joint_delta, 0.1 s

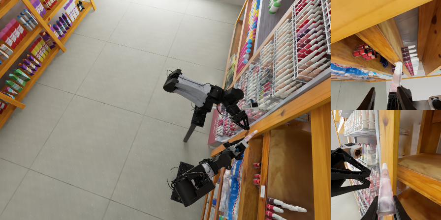R joints 47 78 11 71 -7 1, 229 47 207, 59 81 7, 81 -59 0, 22. L joints -4 22 16 -9 34 -63, 226 118 215, 76 -62 -21, -6 -38 92, 33. Camera -101 -240 1019, -12 37 -92, 95 30 0

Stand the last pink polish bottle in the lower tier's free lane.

R500500500500500500478 L498493502532508498501
